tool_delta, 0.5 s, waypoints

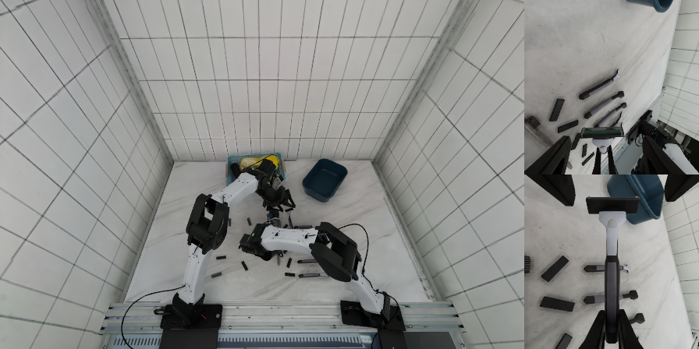R 114 812 389, 59 53 61, 73 -67 -12, 12. L 96 770 483, 70 70 -15, 69 -71 -14, 62. Camera 892, -1 76 65, 100 1 0

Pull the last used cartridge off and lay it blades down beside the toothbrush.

R500500500500500500488 L500495514502499498501
